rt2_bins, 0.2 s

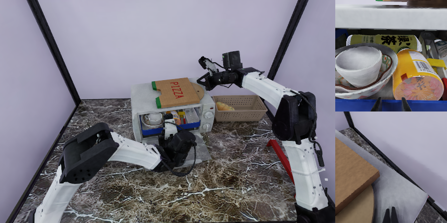R 592 -138 218, 57 68 -46, 76 -65 -1, 0. L 378 21 115, 97 18 -16, 19 -98 5, 22. Camera -159 22 684, 75 0 -66, -2 -100 -2

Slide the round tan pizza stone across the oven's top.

0 128 128 125 128 128 128 255 132 129 128 129 128 128 196
